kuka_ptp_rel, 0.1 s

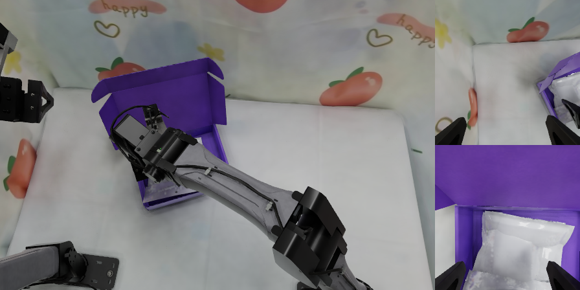R joints 63 127 113 -55 14 36, 270 131 98, 36 20 -91, 41 -91 -4, 92. L joints 12 77 99 -83 6 11, 280 358 302, 48 1 -88, 0 -100 -1, 92. Camera 36 -23 786, 37 4 -93, 11 -99 0

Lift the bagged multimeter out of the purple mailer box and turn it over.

R: PTP_REL {A1 0.05, A2 -0.09, A3 -2.42, A4 2.06, A5 -0.03, A6 0.05}
